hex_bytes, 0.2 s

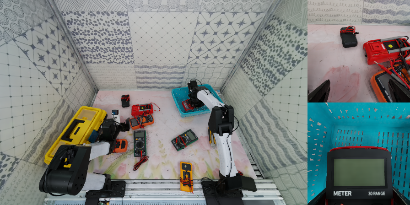R 353 750 617, 40 84 36, 35 22 -91, 85. L -213 701 423, 10 41 91, 99 -6 -8, 93. Camera 802, 0 78 63, 100 -1 0

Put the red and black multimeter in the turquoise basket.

7E28138327EE7F57F6856800800800800800800000
